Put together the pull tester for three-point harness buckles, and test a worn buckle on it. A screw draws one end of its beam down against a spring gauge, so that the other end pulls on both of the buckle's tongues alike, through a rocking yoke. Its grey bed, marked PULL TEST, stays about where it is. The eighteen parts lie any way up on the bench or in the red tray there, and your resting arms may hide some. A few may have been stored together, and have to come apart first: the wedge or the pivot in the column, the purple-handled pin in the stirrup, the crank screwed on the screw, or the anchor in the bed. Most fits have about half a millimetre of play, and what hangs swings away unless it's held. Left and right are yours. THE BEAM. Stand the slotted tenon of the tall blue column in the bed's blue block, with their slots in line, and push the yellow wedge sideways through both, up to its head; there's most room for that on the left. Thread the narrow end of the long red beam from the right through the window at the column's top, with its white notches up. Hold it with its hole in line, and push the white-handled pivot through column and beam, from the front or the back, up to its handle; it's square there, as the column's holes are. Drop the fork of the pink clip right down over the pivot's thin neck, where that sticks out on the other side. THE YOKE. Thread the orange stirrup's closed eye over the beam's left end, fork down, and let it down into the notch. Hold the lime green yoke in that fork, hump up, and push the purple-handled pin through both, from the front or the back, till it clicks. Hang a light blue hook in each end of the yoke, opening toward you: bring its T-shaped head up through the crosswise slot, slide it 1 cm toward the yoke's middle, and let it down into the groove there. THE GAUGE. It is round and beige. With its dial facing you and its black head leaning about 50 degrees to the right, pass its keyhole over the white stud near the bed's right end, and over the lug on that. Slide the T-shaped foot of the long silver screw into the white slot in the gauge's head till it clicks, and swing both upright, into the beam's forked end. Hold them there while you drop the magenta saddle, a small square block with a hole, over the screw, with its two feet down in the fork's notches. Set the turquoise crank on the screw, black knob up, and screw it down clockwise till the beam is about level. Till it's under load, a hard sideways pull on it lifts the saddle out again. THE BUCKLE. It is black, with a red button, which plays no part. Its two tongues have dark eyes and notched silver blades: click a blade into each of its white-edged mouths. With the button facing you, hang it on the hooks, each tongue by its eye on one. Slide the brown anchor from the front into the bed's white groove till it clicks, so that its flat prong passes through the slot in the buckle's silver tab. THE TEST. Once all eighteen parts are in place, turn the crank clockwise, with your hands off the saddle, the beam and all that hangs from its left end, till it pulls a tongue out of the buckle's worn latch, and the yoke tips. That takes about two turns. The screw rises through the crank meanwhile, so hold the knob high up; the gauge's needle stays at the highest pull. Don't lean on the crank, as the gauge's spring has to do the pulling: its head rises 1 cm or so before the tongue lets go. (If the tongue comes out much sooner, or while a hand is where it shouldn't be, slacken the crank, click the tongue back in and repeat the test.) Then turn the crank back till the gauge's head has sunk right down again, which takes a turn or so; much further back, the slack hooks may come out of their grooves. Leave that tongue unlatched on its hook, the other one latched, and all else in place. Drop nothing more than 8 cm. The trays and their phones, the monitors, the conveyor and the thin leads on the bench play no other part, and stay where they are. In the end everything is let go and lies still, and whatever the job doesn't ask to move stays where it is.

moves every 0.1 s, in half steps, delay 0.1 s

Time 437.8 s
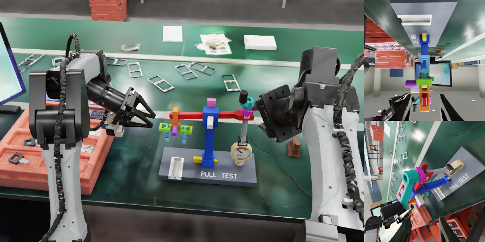C540 R545615383472566570544574449038 L485642410585551489512501599038

R504474496514480445500
R508474499514480445500
R508474499514480445500
R506474502514478445500
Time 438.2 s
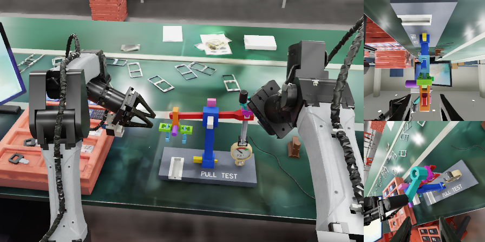C540 R543612384478567571567563461038 L485642410585551489512501599038

R506476504512478447500
R506476506512478447500
R506476506512476447500
R506476506510476447500
